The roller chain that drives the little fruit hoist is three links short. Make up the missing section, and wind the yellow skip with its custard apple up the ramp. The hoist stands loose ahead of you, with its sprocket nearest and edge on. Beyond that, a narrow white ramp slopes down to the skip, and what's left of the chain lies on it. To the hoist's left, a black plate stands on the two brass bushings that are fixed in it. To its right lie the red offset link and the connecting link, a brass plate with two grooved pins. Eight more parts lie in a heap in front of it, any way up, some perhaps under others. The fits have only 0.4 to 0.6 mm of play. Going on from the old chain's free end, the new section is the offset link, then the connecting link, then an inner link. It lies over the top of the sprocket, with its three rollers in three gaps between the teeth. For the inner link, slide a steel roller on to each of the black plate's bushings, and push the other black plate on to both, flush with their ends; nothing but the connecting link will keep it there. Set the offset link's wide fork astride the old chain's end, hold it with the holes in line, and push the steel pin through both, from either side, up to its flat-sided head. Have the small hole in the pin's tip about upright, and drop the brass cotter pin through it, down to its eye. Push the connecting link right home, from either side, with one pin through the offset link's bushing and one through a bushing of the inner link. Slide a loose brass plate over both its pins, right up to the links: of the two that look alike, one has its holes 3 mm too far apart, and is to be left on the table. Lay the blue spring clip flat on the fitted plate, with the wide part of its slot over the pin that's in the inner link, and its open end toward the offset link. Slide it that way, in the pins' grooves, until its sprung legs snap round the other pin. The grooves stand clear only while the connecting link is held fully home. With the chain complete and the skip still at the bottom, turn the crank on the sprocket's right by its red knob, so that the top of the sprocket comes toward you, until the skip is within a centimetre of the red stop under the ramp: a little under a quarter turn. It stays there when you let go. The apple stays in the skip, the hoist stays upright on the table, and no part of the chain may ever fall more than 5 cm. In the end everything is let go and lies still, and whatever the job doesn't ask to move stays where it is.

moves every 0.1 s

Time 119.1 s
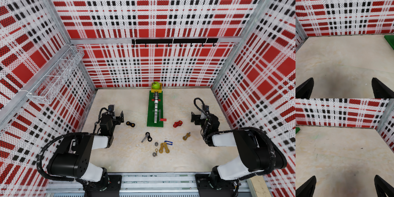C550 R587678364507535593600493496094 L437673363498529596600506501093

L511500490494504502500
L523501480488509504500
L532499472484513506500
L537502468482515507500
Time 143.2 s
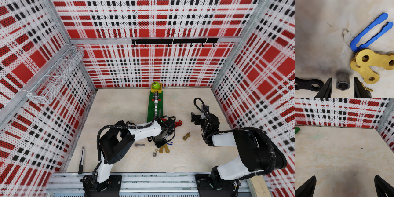C550 R587678364507535593600493495094 L511698315502600501551500414034

L493508496
L494507496
L496505498
L498502499
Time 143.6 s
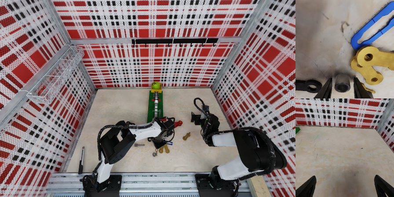C550 R587678364507535593600493495094 L509700314499600499551500414034

hold
hold
hold
L500500500500500500475
L500500500500500500475
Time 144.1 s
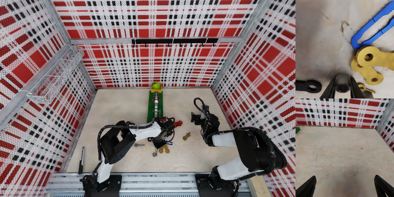C550 R587678364507535593600493495094 L509700314499600499551500414022

L500500500500500500487
L500500500500500500487
L500500500500500500487
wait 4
L500486500
L500473500
L491468508500505500490
L485464517501511498490
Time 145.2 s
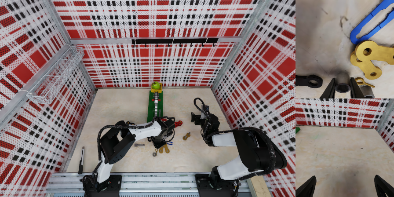C550 R587678364507535593600493495094 L508698314497600498549499413022

L478470522502516497490
L476475524502517497490
L480481519502516498490
L485491510501513499490
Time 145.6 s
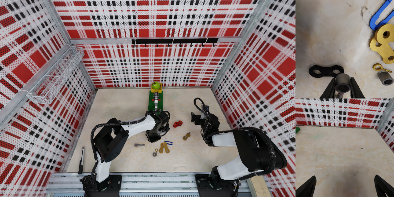C550 R587678364507535593600493495094 L501694321499600498537499407022

L489497505501510499490
L493499504501507499490
L497498506502505497490
L499498508503504497490
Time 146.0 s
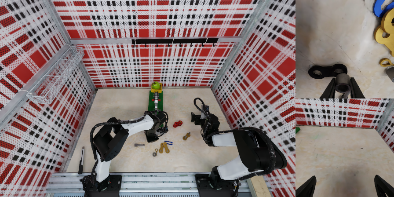C550 R587678364507535593600493495094 L498697321497600497530498405022

L498500507503503497490
L498500507502503497490
L498500508502502498490
L500498507502501498490
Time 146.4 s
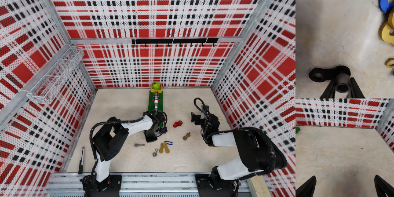C550 R587678364507535593600493495094 L497698322498600497528498404022

L501497505
L500497503
L500497503
L500497502
L500497502
L500497502
L500497502
L500497502
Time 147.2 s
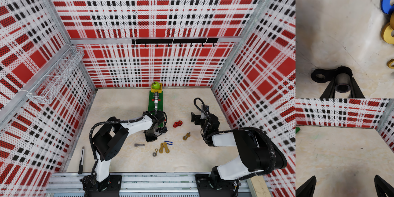C550 R587678364507535593600493495094 L497698323499600498527499404022

L500497502
L500497501
L501497501
L501497501
L501497501
L501497501
L501497501
L501497501
L501497501
hold
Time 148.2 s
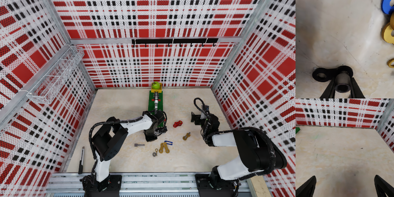C550 R587678364507535593600493495094 L497698323499600499527499404022

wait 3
L502502499
L503504498
L504505497
L504505497
L503505498
L502505497
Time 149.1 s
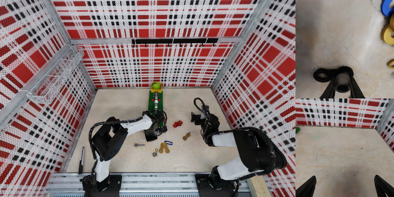C550 R587678364507535593600493495094 L498698323500600499527499404022

L502505497
L502505497
L502505497
L501505497
L500505497
L499505498
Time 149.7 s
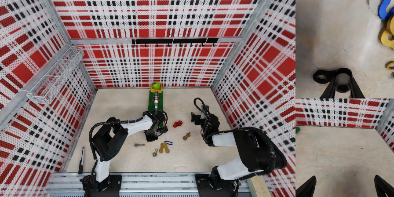C550 R587678364507535593600493495094 L499698323501600500527500404022

L498505498
L498505498
L497505498
L498504498
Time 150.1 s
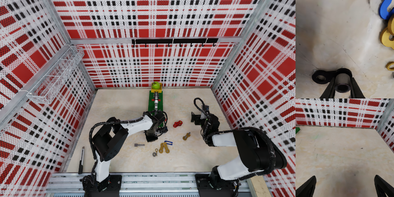C550 R587678364507535593600493495094 L499698323500600500528499404022

L498503499
L499502499
hold
hold
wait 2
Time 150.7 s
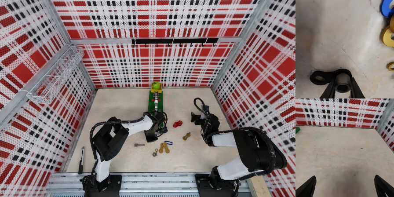C550 R587678364507535593600493495094 L498699323500600499528499404022

L500500500500501500514
L500500500500501500509
L500500500500501500507
hold
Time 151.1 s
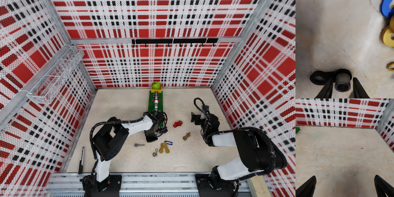C550 R587678364507535593600493495094 L498699323500600499528499404031

hold
hold
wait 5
L500485500
L500469500
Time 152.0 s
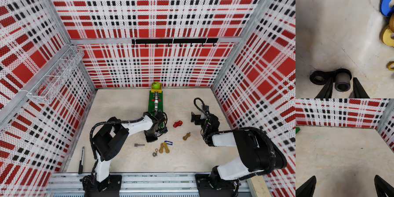C550 R587678364507535593600493495094 L498699322499600499527499404031

L504458486501501496500
L509448474503502491500
L511456461504503487500
L510471455503503486500
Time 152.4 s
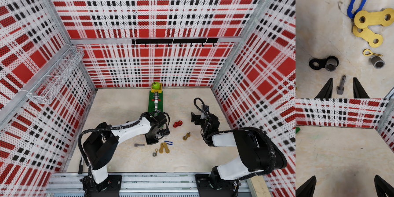C550 R587678364507535593600493495094 L500688314505600501521500402031

L509488459501501487500
L511494469501499487500
L514497481502498487500
L515498488503497487500
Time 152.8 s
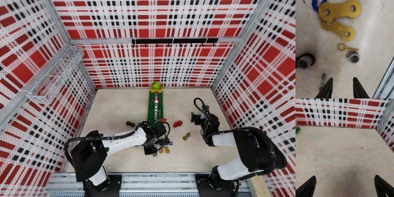C550 R587678364507535593600493495094 L499689303510600500517498402031

L515499492503497489500
L513499494502497490500
L513496497502497490500
L512495498502498490500
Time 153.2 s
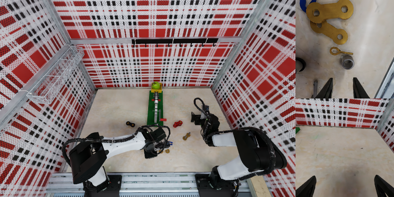C550 R587678364507535593600493495094 L501692299514599501517499402031

L512494497502498491500
L512494497502498491500
L511495496502498492500
L510493498502498492500
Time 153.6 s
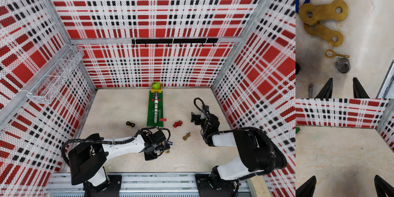C550 R587678364507535593600493495094 L501694297517599502517499401031

L509491500501498493508
L509489503501497493508
L509488503501497494500
L508488503501497494500
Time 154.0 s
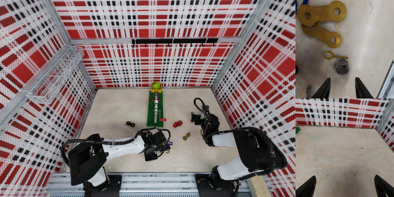C550 R587678364507535593600493495094 L502695297518598502517499401039

L507488503501498494500
L507490502501498495500
L505494502500499496500
L502498501
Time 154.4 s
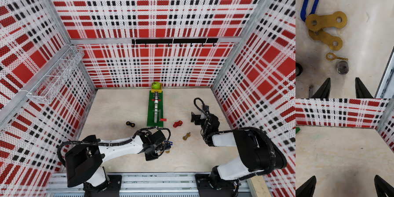C550 R587678364507535593600493495094 L504692297523597503518499402039

hold
hold
hold
hold
L502506501501500501494
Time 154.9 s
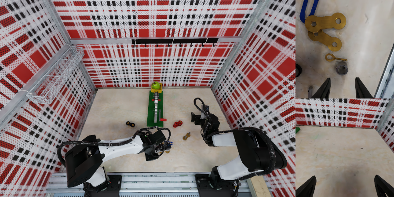C550 R587678364507535593600493495094 L504692297523597503518499402038

L503511502501500501494
L504515502
L502519502
L499521501
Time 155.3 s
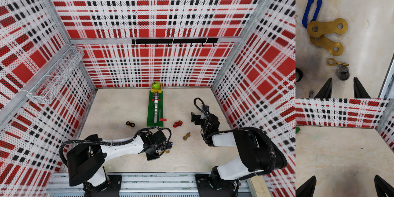C550 R587678364507535593600493495094 L506693298525597504518499402033

L498518500499499503500
L498517500
L498518500
L497520499499500503500
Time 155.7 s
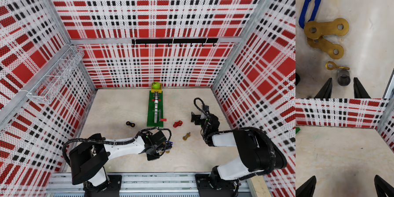C550 R587678364507535593600493495094 L506696298525597504519499402033

L496518498499500503500
L497514498499500503500
L497511498
L497510498499500503500
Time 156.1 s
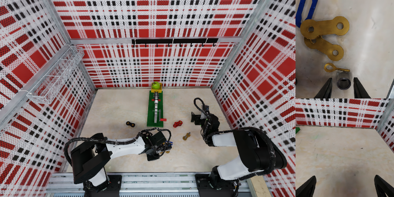C550 R587678364507535593600493495094 L506697298526597504519499402033

L496510498499500503500
L496510498499500503500
L496509498499500503500
L497506499
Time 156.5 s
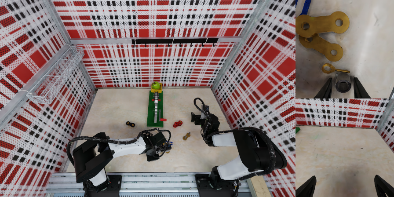C550 R587678364507535593600493495094 L506699298524597503519499402033

L498503500
hold
hold
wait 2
L500500501501500501475
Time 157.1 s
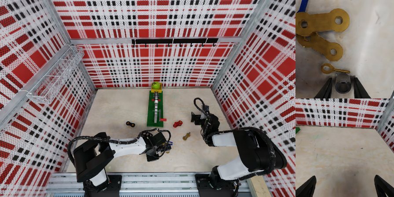C550 R587678364507535593600493495094 L505700298523597503519499402033

L500500500501500500475
L500500500500500500487
L500500500500500500487
L500499500500500500487
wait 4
L500484501
L500469501
L496467516500504500490
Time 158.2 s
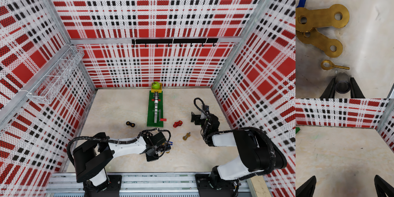C550 R587678364507535593600493495094 L504698298521598502519498402022

L495468531501507498490
L491477536501509498490
L488486536500512499490
L489492533499515499490
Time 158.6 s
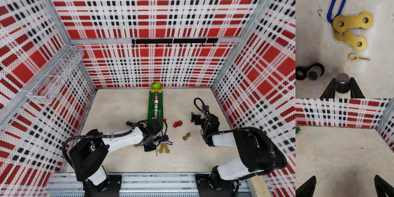C550 R587678364507535593600493495094 L501692310522597504516501401022

L491495533498515499490
L491496534498516499490
L493495532498516498490
L494495529498515497490
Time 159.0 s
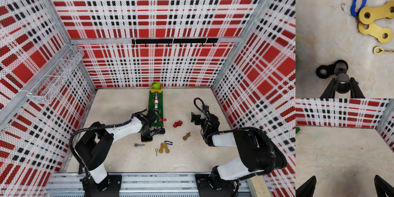C550 R587678364507535593600493495094 L497692321521598502508500400022

L496495521498513497490
L498500513498511498490
L501504508498510498490
L501507506498508498490
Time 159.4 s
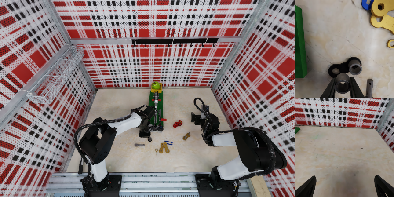C550 R587678364507535593600493495094 L495694328521598500499500400022

L502506507498506497490
L503503508499505496490
L504501508499504496490
L505501509500504496490
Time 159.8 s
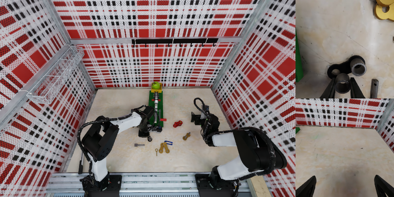C550 R587678364507535593600493495094 L493697329520598497496498400022

L506501510500504496490
L506501509500503496490
L506498507500503495490
L506496505500503495490
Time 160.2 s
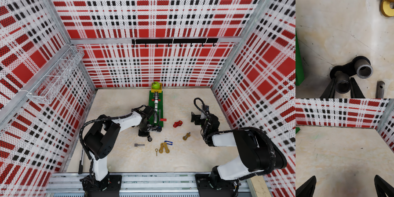C550 R587678364507535593600493495094 L493698330520598497494498400022

L507495504500502496490
L506495503500502496490
L506495503499502496490
L505496503499502497490
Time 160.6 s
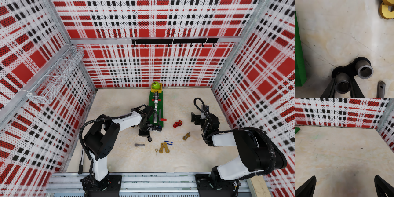C550 R587678364507535593600493495094 L494698331522597497493499400022

L504497502
hold
L500501498
L499501498
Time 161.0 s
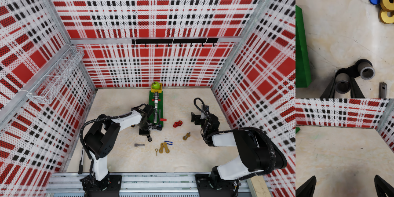C550 R587678364507535593600493495094 L495697332524597497492499400022

hold
hold
hold
hold
hold
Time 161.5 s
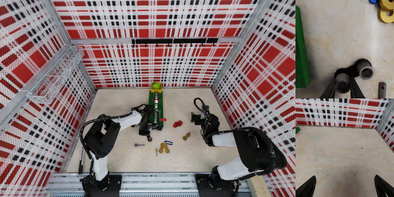C550 R587678364507535593600493495094 L495697332524597497492498400022

hold
L499503500
L499506500
L498507500
L498506500
L498505499
L498505499
L498505499
L498505499
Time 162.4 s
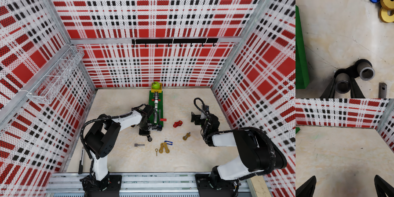C550 R587678364507535593600493495094 L495698332524597496492498400022

L497505499
L498504499
L498502500
hold
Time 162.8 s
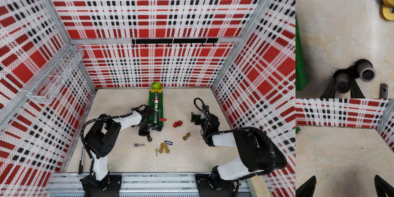C550 R587678364507535593600493495094 L494699331523597496492498400022

hold
hold
L500500500500500500514
L500499500500500500509
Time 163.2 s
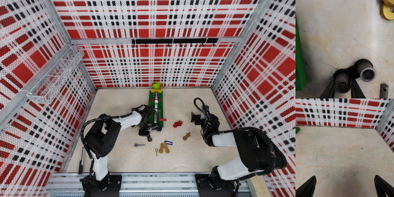C550 R587678364507535593600493495094 L494699331523597496492498400028

L500499500500500500506
hold
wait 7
L501486500
L501472500
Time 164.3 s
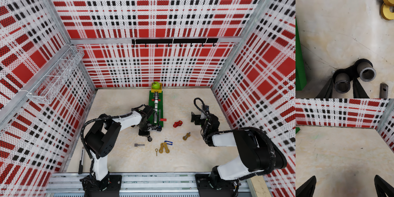C550 R587678364507535593600493495094 L494699331523597495492497400031

L497457500501495499500
L494444500502491498500
L487450496503483498500
L482462493502477499500
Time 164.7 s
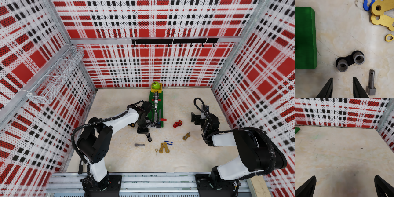C550 R587678364507535593600493495094 L493688331525597498497499400031

L478477490500474500500
L475487488499472501500
L475489491499471501540
L476487495501470500540
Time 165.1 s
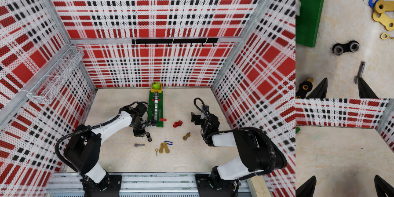C550 R587678364507535593600493495094 L485682327524597503524497403059

L477487501502470500539
L477489504502470500518
L478492510502470499510
L478495513503470499500
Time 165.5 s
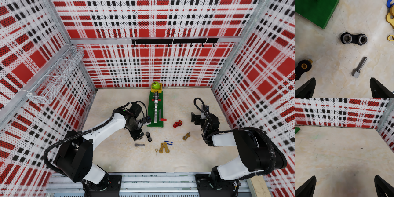C550 R587678364507535593600493495094 L478681327522597509550497413087

L478498520503470499500
L478500526504470499500
L479501532505470499500
L479505534504471500500
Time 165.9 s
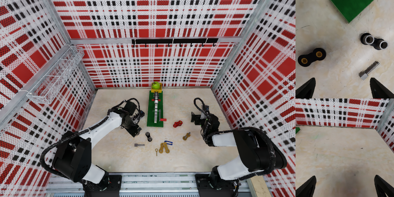C550 R587678364507535593600493495094 L471681333519597516572498430088

L480508533503473500500
L483508532503475500500
L487502531504479500500
L491500528505483500500
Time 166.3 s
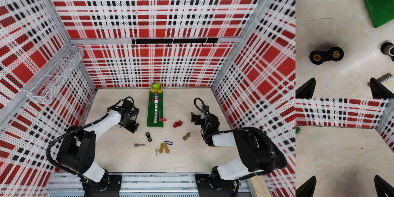C550 R587678364507535593600493495094 L465686340514597518585497448088

L494500525506486500500
L495502520505489500500
L496502518505491500500
L496503517504492500500
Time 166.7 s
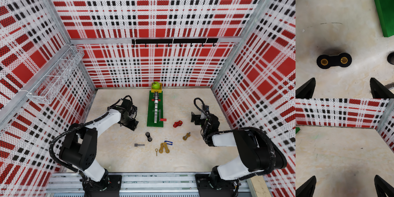C550 R587678364507535593600493495094 L464687343513597520589498455088

L495503516504492500500
L495503515503492500500
L496502514503493501500
L498500511503494501500
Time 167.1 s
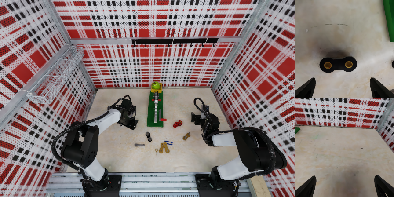C550 R587678364507535593600493495094 L463689345512597521591498459088

L499498510504496501500
L500496510504496500500
L500496510504497500500
L500496509504497501500
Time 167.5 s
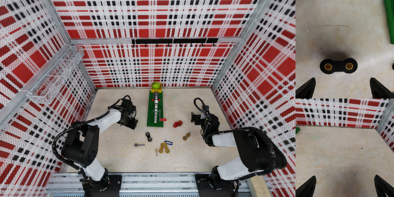C550 R587678364507535593600493495094 L462689346512597522592498461088

L499497508503498501500
L500497506
L501497504
L501498503
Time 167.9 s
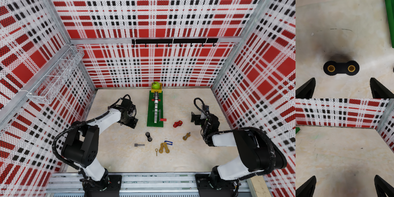C550 R587678364507535593600493495094 L462689347510596524593499463088

hold
hold
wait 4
L500507501500500500494
L500512502500500500494
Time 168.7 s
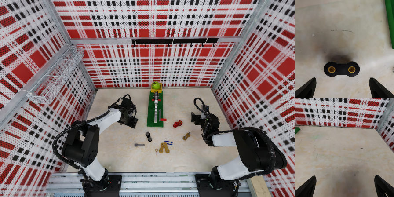C550 R587678364507535593600493495094 L462689348510596524593499463084

L500515503
L499515502
L498514501
L498512499
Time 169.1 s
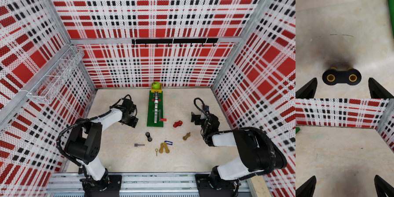C550 R587678364507535593600493495094 L463692350511596525593500463082

L497513497
L496514495
L496516494
L496514493
